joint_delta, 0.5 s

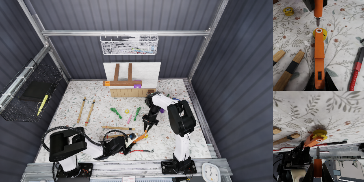R joints 23 112 76 -80 -31 46, 204 -125 80, -54 33 -77, -51 -86 -1, 13. L joints -69 102 23 43 -7 -4, 151 -40 14, 40 -71 -58, -88 -48 -1, 15. Camera -131 -53 891, 64 -2 -77, -2 -100 0

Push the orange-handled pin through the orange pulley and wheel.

R499498488513501506487 L500500500500500500486
